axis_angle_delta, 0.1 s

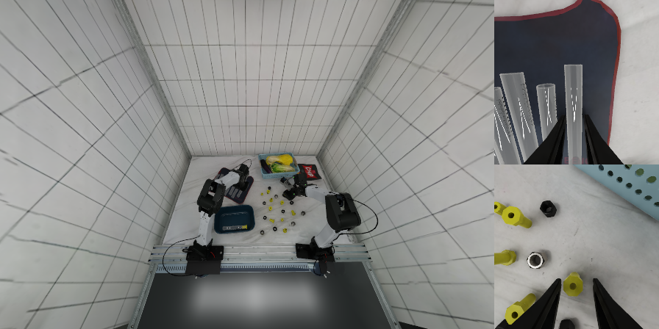R 359 -206 26, 37 31 -88, 65 -76 0, 44. L 408 106 21, 22 -10 -97, -41 -91 0, 24. Camera -126 69 923, 64 0 -76, -1 -100 0

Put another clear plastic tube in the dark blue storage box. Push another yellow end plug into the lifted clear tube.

right position: 0.0 0.0 0.0; rotation: -0.80 -0.17 -0.57 0.1; gripper: 4.3
left position: 0.4 -0.1 -0.3; gripper: 2.4
